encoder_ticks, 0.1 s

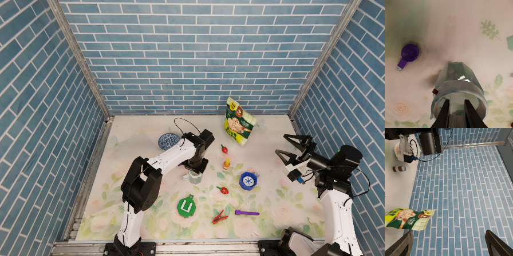R joints -28 57 44 5 -79 -96, 286 -270 327, 63 78 -3, 5 -1 100, 87. L joints -40 117 96 -64 -1 -14, 316 42 83, 7 -4 -100, -45 -90 1, 20. Camera -112 71 916, 63 -2 -77, -2 -100 1
1726,2700,2545,2105,1146,952,87,1593,3380,3144,1315,2039,1893,20

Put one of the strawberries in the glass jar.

1814,2761,2575,2039,1305,1130,76,1597,3346,3246,1230,2050,1883,20
